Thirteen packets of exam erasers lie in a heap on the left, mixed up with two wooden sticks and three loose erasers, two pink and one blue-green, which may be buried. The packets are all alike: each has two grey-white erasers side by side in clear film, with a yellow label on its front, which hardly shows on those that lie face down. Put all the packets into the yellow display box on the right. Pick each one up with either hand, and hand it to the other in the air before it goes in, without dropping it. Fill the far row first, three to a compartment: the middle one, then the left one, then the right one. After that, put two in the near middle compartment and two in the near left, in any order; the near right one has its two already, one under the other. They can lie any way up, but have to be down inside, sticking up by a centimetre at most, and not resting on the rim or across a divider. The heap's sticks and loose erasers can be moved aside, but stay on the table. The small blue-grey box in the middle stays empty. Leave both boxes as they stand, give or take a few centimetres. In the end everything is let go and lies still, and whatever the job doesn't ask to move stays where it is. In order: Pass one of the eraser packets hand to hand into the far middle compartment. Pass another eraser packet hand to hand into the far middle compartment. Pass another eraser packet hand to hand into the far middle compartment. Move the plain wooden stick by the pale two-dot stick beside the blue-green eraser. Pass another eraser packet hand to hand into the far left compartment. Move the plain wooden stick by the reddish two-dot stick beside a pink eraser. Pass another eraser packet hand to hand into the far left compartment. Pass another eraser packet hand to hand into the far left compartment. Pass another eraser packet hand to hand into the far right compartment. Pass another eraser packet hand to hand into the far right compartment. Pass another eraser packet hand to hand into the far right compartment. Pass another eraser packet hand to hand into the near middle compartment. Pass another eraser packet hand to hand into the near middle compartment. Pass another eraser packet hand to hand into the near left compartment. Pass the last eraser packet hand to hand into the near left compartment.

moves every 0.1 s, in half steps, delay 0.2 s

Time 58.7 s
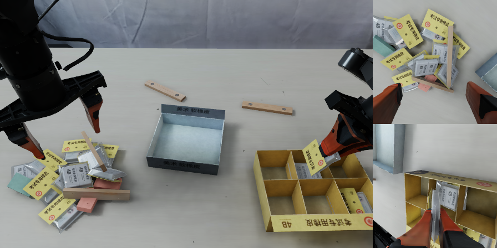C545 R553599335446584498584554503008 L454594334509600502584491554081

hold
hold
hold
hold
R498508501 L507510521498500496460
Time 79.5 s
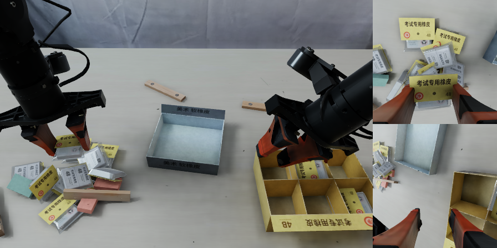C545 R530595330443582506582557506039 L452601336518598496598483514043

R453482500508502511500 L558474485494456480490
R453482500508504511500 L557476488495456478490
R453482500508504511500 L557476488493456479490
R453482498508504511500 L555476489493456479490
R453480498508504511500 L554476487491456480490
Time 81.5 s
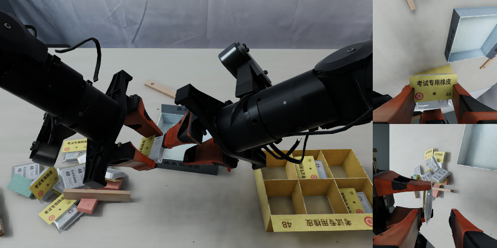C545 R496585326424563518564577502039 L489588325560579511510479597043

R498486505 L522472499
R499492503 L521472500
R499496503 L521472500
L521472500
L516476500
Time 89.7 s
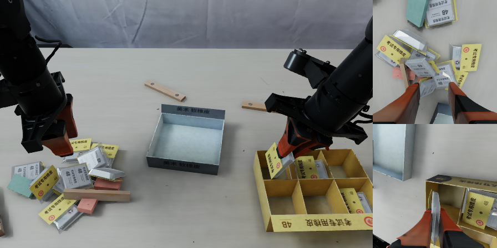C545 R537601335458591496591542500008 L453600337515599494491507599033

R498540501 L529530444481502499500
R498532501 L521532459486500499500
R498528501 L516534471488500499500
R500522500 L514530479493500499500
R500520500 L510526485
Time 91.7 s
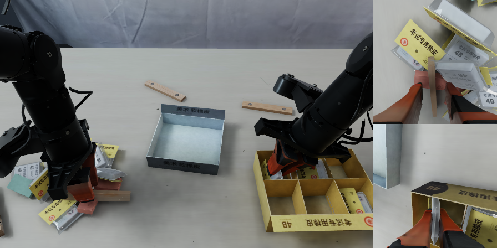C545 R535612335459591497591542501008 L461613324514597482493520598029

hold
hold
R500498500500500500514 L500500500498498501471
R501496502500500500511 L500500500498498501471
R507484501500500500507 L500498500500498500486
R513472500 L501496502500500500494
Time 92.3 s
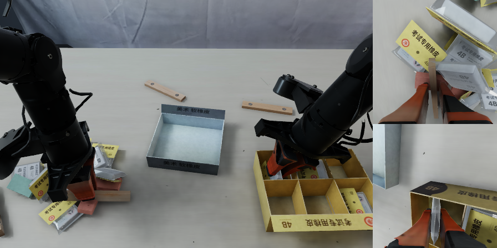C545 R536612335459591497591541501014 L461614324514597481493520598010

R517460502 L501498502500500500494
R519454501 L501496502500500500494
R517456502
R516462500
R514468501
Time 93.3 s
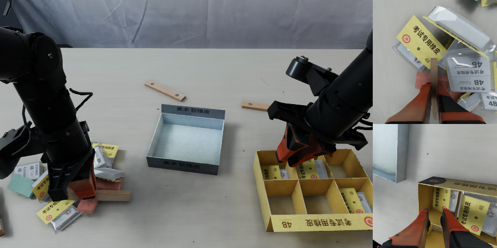C545 R539603335458591498591542501018 L461613324514597480493521598006

R509484500
R507488501
R507488501
R507488501
R507488501
R505490502
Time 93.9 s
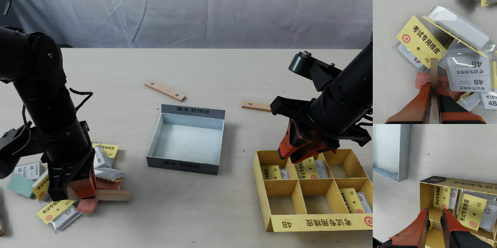C545 R540602335458591498591542501018 L461613324514597480493521598007

R503494501
hold
hold
hold
L504462491504500498494
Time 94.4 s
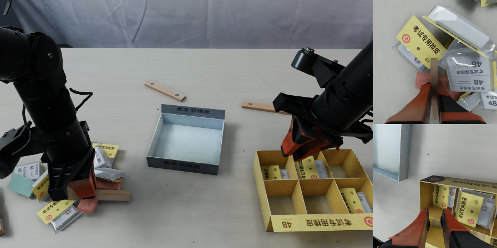C545 R540600336459591498591541501018 L461613324514597480493521598007

L510424481504500495494
L523422458512500489494
L533440442519502485494
L539462432521500484494
L540500438521498484494
L535524450521496484494
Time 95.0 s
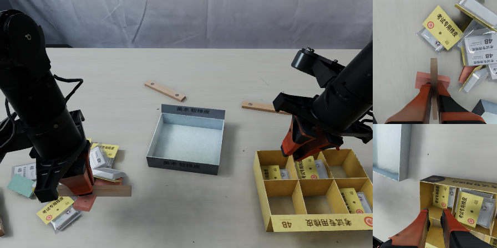C545 R540600336459591498591541501018 L464602317518597487495514599007

L529536462520496487494
L525532475519496490494
L518528488514498492494
L511526494509498495494
L506524499505500497494
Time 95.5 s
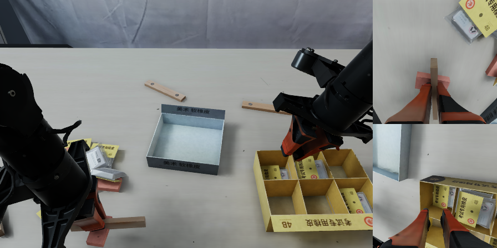C545 R540600336459591498591541501018 L470607306525597498494504600007

L506522499
L504524498
L504524498
L503524496
L503522496
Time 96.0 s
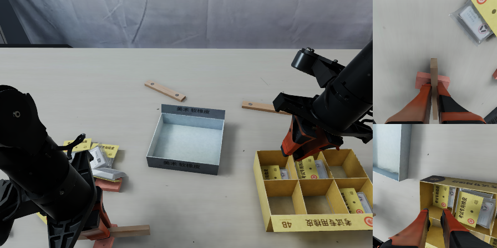C545 R540600336459591498591541501018 L471611305526596500495502600007

L503518496
L502512499
L500508500
L500506500
L500506500
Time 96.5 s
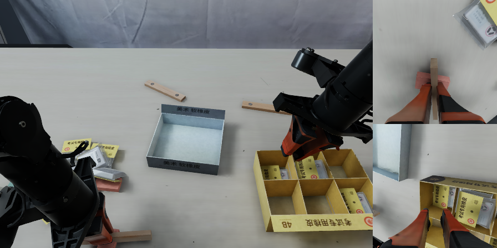C545 R540600336459591498591541501018 L471613305527596500495502600007

L499506498
L499506498
hold
hold
hold
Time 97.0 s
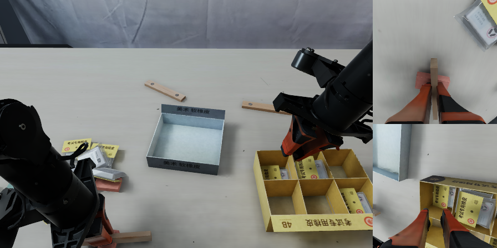C545 R540600336459591498591541501018 L471614305527596500494501600007

hold
L500498500500500500540
L500496500500500500540
L485460510502502499540
L471422522502502499533
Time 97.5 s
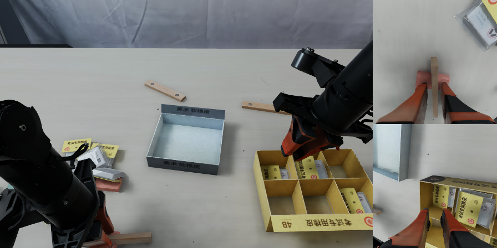C545 R540600336459591498591541501018 L471614305527596500494501600027

L453416536509512504519
L439430546515520510506
L437450543516524512500
L433460545517526516500
L429464549517526516500
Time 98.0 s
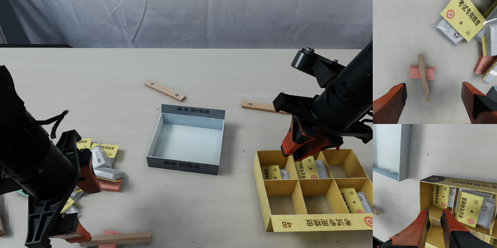C545 R540600336459591498591541501018 L465603310525597502501497600069

L428468552518524517500
L449476536513516511500
L455482531511514512500
L457486530510514515500
L457486530510514515500
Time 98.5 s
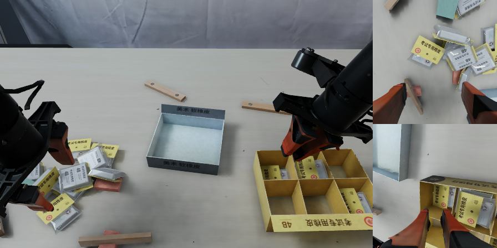C545 R540600336459591498591541501018 L453599319518598509517488598069

L459488529509512513500
L465490523508510511500
L473492517505508509500
L475492518506508511500
L475494518508508514500
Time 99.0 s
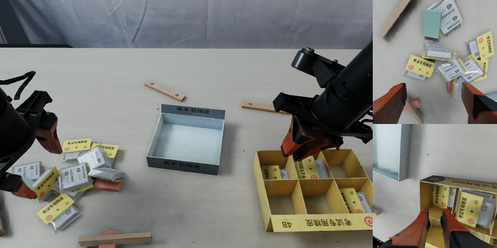C545 R540600336459591498591541501018 L447598323512598513526484595069

L475494518508510516500
L475494518509510518500
L479492520509510518500
L486492516508506511500
L491492514506502506500
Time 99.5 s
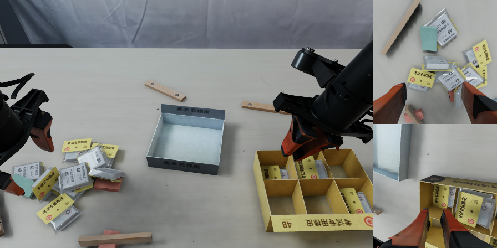C545 R540600336459591498591541501018 L442598324504599515534484593069

L495492512
L497492511
L497492511
L497492511
L498494508
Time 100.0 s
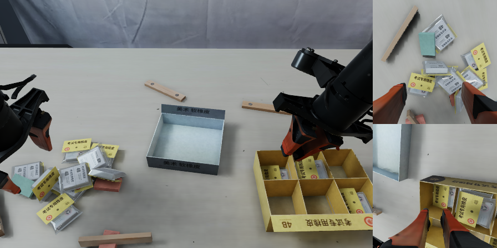C545 R540600336459591498591541501018 L441598325501599517537484592069

L497498504
hold
hold
hold
hold
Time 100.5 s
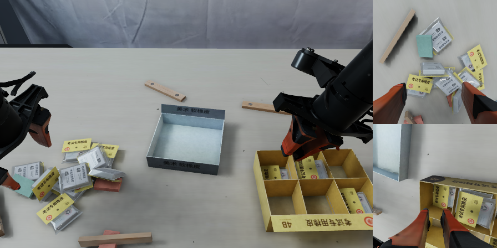C545 R540600336459591498591541501018 L441597326500598518537483592069

L518510479494516501500
L536520461488530502500
L544542447484540504500
L543558441480542504500
L533554451481532503500
L524554469487526500500
L517552480491520500500
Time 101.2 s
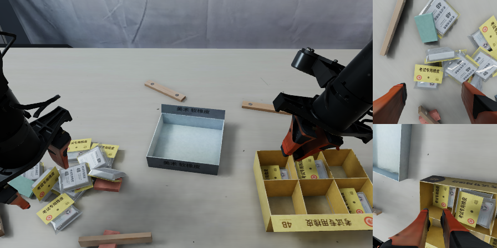C545 R540600336459591498591541501018 L447603319501599511555491583069

L512550484491516500500
L510542485493512499500
L508534489495508498500
L506530490
L504526491
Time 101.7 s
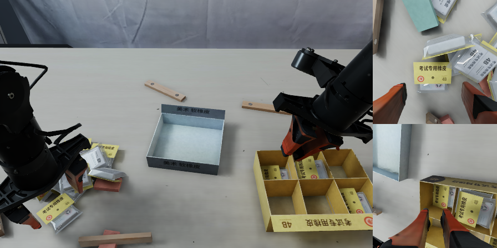C545 R540600336459591498591541501018 L449612317501600505565495576069

L502524492
L502522492
L502522492
L502520492
L502514492
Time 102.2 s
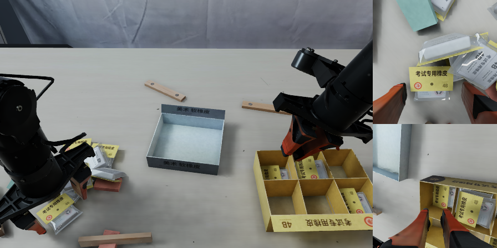C545 R540600336459591498591541501018 L450616317501600505566495575069

L502510490
L502506490
L501506488
L501506488
L501506488
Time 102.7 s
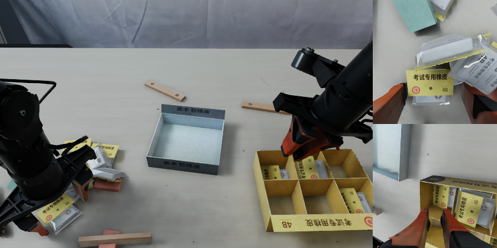C545 R540600336459591498591541501018 L450618317501600505566495575069

L502504492
L502502495
hold
hold
L500500500500500500460
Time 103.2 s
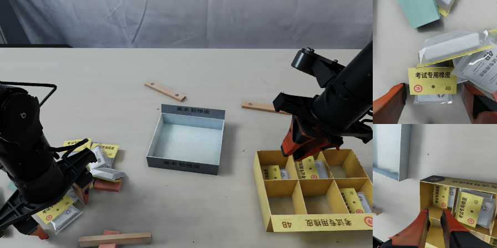C545 R540600336459591498591541501018 L450619316502600504566496575069

L500500500501500502460
L500500500501500502460
L500500500500500500460
L500500500500500500460
L500500500500500500460
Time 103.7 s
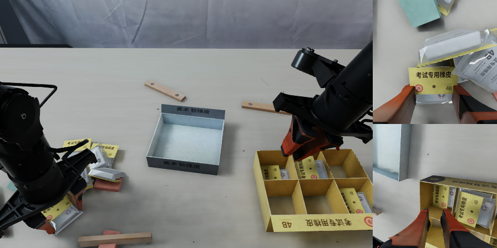C545 R540600336459591498591541501018 L450619316502600504566496575044

L500500500500500500460
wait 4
R477492494504500507522 L506470503501496497490
R456484489508500514522 L514442504499492494490
R449482489508498516510 L515432508500490491490
R432484486511498521500 L531426511499482485490
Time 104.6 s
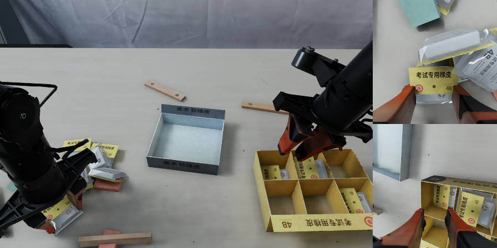C545 R539599335457590498590543501034 L450617316502600504566496575043

R421484483513500525500 L542426516497474477490
R436488486510502519500 L534440513498476479490
R433486488509504520500 L543444518497474477490
R425484488509504522500 L554442521497472472490
R437490488508504519500 L546450519497476477490
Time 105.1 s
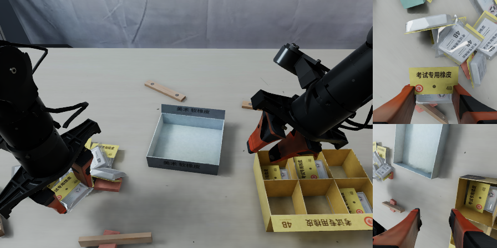C545 R526595332445584504584555505039 L458606318512599503556491582044

R433488486508504519500 L553454519496478475490
R428484484509506520500 L561454522495476473490
R440486489507506517500 L553460519494480476490
R437482488508506519500 L560462518492480472490
R429476486507508521500 L569462515491480471490
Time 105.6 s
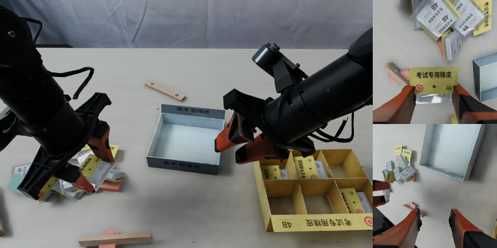C545 R513592330435575510576565506039 L469597322528596504541485590044

R443482487505508518500 L559468514493482474490
R443472487502510517500 L562468510494484472490
R443464487502510517500 L565466511492484468490
R451466490503510514500 L555468509494486472490
R471482493500508509500 L554466508496488475490
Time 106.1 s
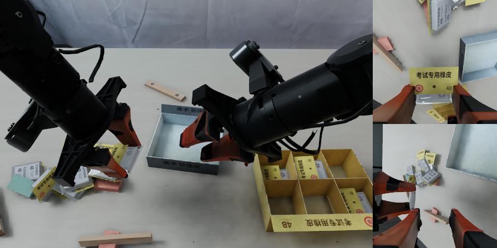C545 R500586328426566517567574506039 L481592324543590502527485595044

R489496497497506504500 L550466505498490479490
R499506498 L548466504499490480490
R501506497 L535472506499492485490
R501506497 L528472506501494488490
R499506498 L523472506501498493490
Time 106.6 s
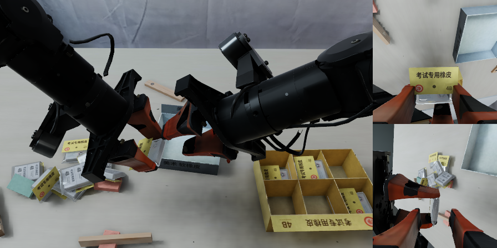C545 R495582327424562520563577505039 L490588324556583502518486597044

R499504498 L522474504
L522474502
L519478501
L517478502
L516478500
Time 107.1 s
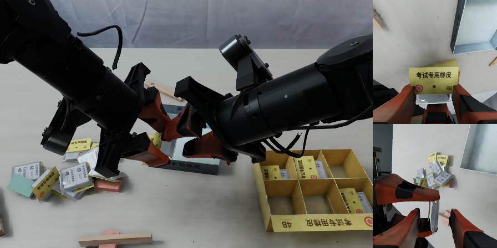C545 R496583327424562520564577503039 L494585324558581503516485598044

L512482501
L506486503
L502486504
L502488504
L502488504
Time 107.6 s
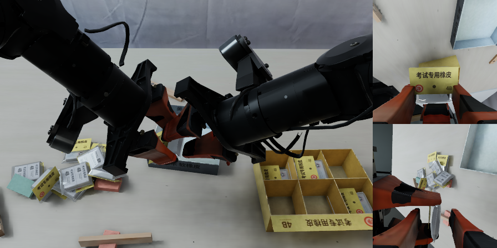C545 R495583327424562520564577503039 L497583323558581503515485598044

L502488504
L502490504
L501492502
L500496500
hold
hold
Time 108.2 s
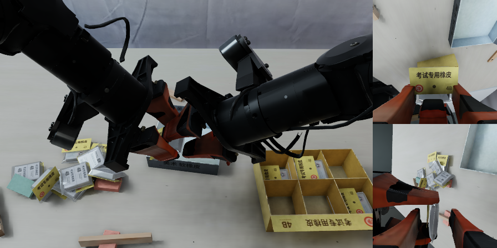C545 R495583327424562520564577503039 L497582324559581504515485598044

hold
R500500500500500500461
R500500500500500500461
R500500500500500500476
R501502502502500499492
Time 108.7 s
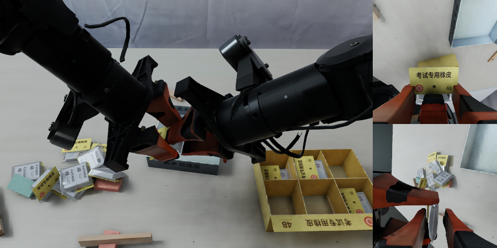C545 R495583327424562520564577503016 L497582324559581503515485598044

R502504499502498499494
R502502499502498499494
R500502500504498498494
hold
hold
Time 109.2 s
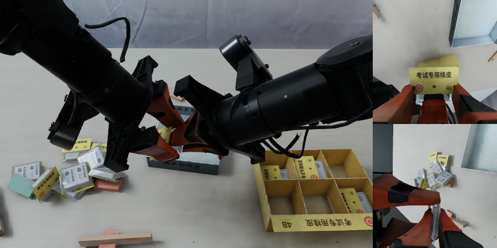C545 R495583327424561520563578502007 L497582324559581503516485598044

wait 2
L500500500500500500539
L497500499500500500539
R516492496 L469504505500496504531
R532482492495500503494 L439508512498494510511
R535478493493502504494 L433510511497494511500
R553480497493500499493 L424518511494490519500
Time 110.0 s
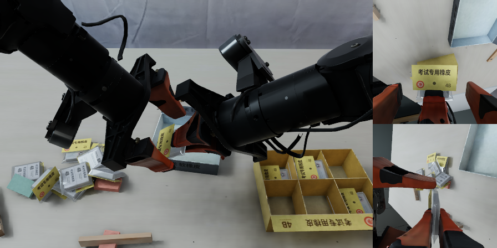C545 R497583327425562521565576507008 L495581324558581504515484598080

R569486502491500496493 L420522511492488523500
R572490503490498494493 L422524510490486524500
R574500508490498490493 L419524514491484525500
R577506513489496488493 L418524516492482527500
R570506517490498490493 L425522517495482525500
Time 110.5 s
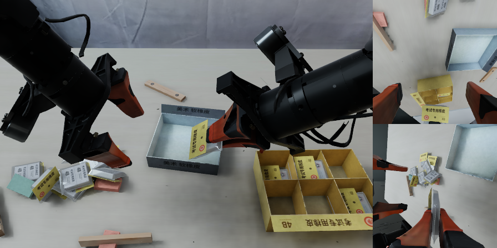C545 R509582327427566518568573508008 L480584327547588505509489599081

R571518519487498489493 L428524518495482525500
R572528521486498487493 L429526520495480525500
R565530520486498487493 L435526519494482523500
R560534520485500485493 L443528517494482523500
R553534519485500485493 L452528512494482523500
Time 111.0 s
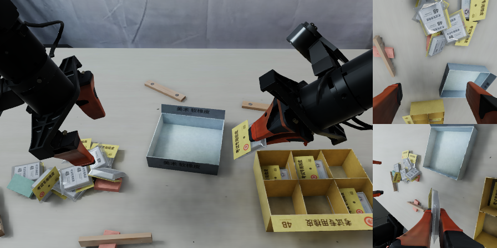C545 R524585331434574512575566508008 L466588331531595508498492600081

R548532518485502485493 L458528511495484521500
R540526515485504490493 L466524509496486518500
R531524511485506490493 L475522509497488515500
R522522507486506491493 L483520507498488513500
R516520505487506493493 L488518507499490512500
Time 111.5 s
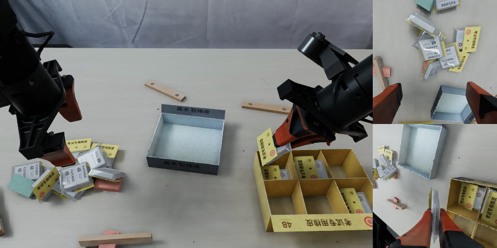C545 R534592334442581506581557508008 L457591333517598508489493599081

R512518505488506495493 L493518504499492512500
R510516506488508495493 L495518503498494510500
R510514506488508495493 L496518505498494510500
R510514506488508495493 L496518505498494510500
R507512505489506497493 L496516505500494509500
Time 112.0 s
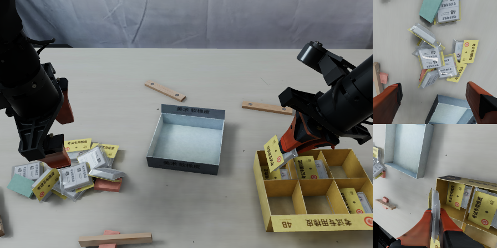C545 R537596334447585502585553506008 L454593334509599508482493598081

R504506503492506498493 L498512505498496505500
R501502502493506499493 L500512504
R498500501494508501493 L502512504
R498498501494508501493 L502510504
R498498501494508501493 L502510504
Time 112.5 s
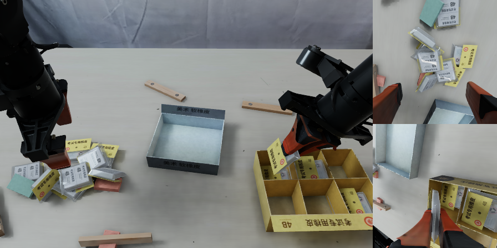C545 R539598335450586500586550505008 L454594334506599509480493598081

R498498501494508501493 L501508502
R499498503495506503493 L501504502
hold
hold
hold
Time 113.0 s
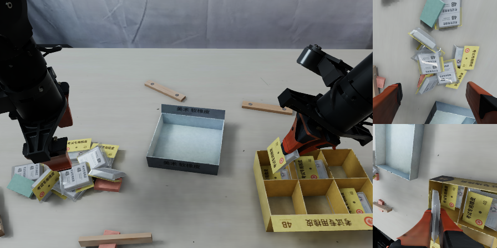C545 R539598335450586500586550502008 L454595334505600507480494598081

hold
hold
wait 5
R499512498 L494518489507492492485
R498524501 L490536481512486484485
R497534499 L487556480516480483492
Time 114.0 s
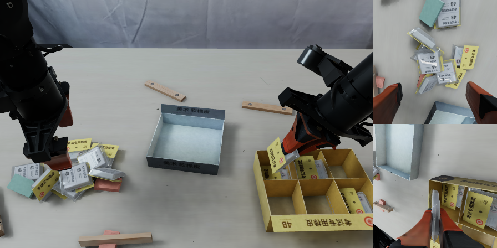C545 R539598335449586499586551500008 L454596334505600508480493598077

R498540501 L492558489514480484500
R498534501503498496493 L495546496512484489500
R496530500 L499538503510490493500
R495526498 L500534504506492494500
R494524497 L502532504503494496500
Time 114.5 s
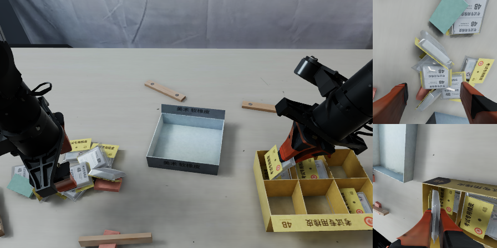C545 R538603335449586499586551500008 L453606331512598517469487594066

R494520497 L500526500
R494518497 L500524500
R494516497 L499522498
R495514498 L499522498
R494514497 L501522497
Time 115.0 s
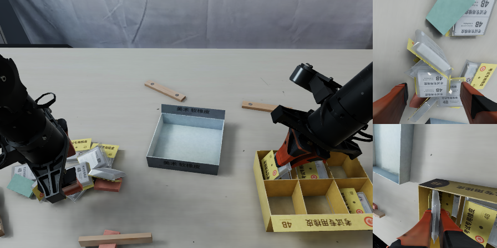C545 R537607335449586499586551500008 L453611333512597520466485593066

R494514497 L501522497
R494514497 L500520496
R496512497 L501514493
R496510497 L501510493
R498508496 L500506491
